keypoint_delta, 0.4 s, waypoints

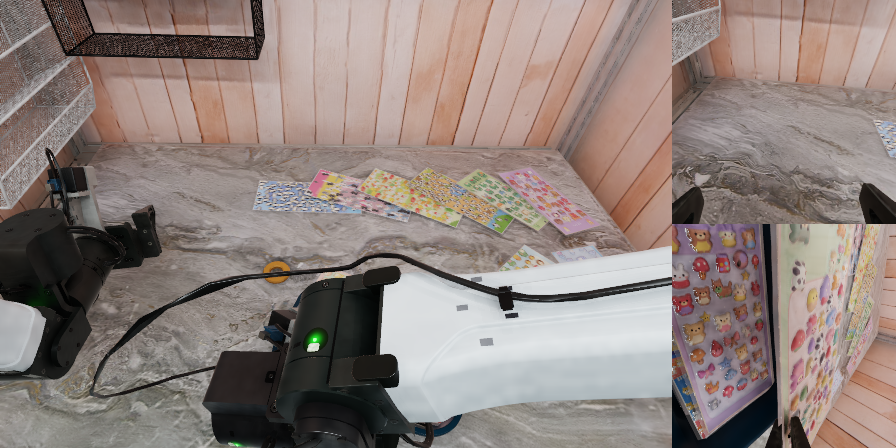R 73 395 215, 27 69 67, 25 -72 65, 5. L -309 408 422, -11 19 98, 99 -6 12, 91. Camera 534, 2 70 71, 100 -4 0

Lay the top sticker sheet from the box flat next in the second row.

R623530583514490505513496498 L500500500
